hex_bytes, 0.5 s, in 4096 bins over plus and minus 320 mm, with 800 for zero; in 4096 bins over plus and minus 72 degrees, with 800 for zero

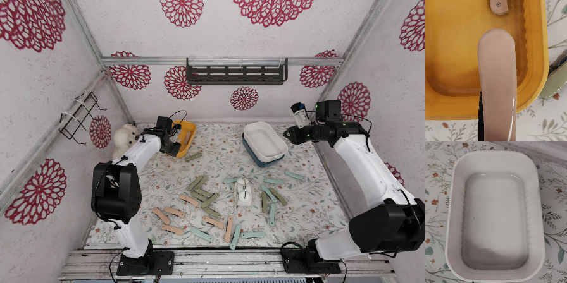R 325 522 483, -25 72 65, 93 -1 36, 35. L -194 676 511, 3 89 45, 92 15 -36, 21. Camera 792, 0 77 64, 100 -1 0

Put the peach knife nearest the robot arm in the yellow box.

8027F78038048048069E8A0D70D9B183D8397E9FEF
